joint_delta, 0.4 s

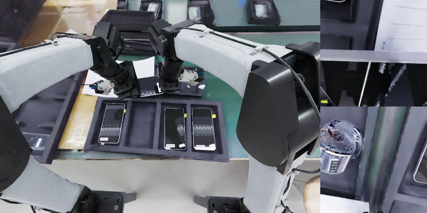R joints 31 120 100 -59 -1 113, 382 6 91, 15 11 -98, -98 -13 -17, 10. L joints -9 102 73 -44 18 -113, 378 118 100, 24 -34 -91, 96 23 17, 76. Camera 50 2 551, 48 4 -88, 4 -100 -3

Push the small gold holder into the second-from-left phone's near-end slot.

R487512503494523498490 L501498498495496508484
